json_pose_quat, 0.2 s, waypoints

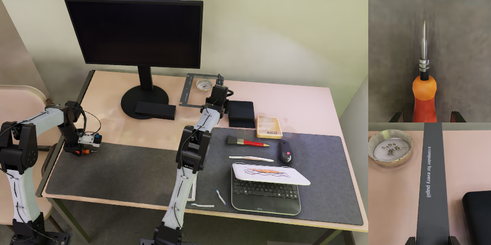R 657 -394 79, 79 -9 -60, -8 -100 4, 30. L 381 194 25, -2 -5 -100, -99 -12 2, 41. Camera -288 -311 1076, 63 5 -77, 7 -100 0
{"right": {"position": [0.657, -0.394, 0.079], "rotation": [0.035, 0.895, -0.029, 0.445], "gripper": 0.030}, "left": {"position": [0.381, 0.194, 0.025], "rotation": [0.023, 0.748, -0.663, 0.009], "gripper": 0.041}}

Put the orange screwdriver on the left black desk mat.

{"right": {"position": [0.674, -0.384, 0.078], "rotation": [0.026, 0.887, -0.026, 0.459], "gripper": 0.000}, "left": {"position": [0.387, 0.196, 0.040], "rotation": [0.003, 0.748, -0.664, 0.022], "gripper": 0.042}}
